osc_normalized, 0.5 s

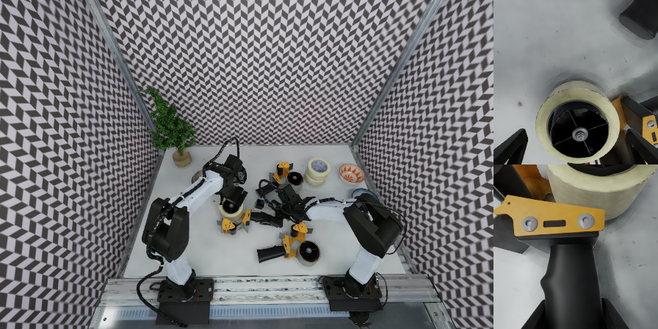R 268 6 33, 10 67 -73, 99 -15 0, 46. L 333 140 109, 21 -11 -97, -49 -87 -1, 91. Camera -115 77 881, 63 0 -78, -1 -100 -1

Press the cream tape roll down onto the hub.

[0.000, 0.000, 0.000, 0.000, 0.000, 0.000, 0.25, -0.030, 0.037, -0.226, 0.036, 0.063, 0.000, -0.92]
